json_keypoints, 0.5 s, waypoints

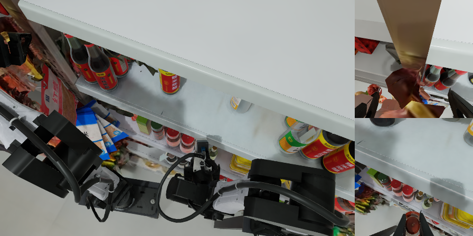R 160 31 350, 82 15 -56, 19 -98 2, 15. L 277 500 684, 84 0 -54, -2 -100 -3, 92. Camera -56 65 1176, 37 6 -93, 15 -99 0
{"right": {"points": [62.5, 13.2, 417.1, 157.1, 48.2, 349.7, 163.8, 13.5, 350.4]}, "left": {"points": [176.3, 500.4, 748.5, 276.2, 444.4, 682.1, 278.2, 556.1, 685.0]}}

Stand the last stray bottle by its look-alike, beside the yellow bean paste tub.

{"right": {"points": [53.2, -34.9, 234.6, 156.5, -26.4, 173.4, 156.6, -46.4, 174.0]}}
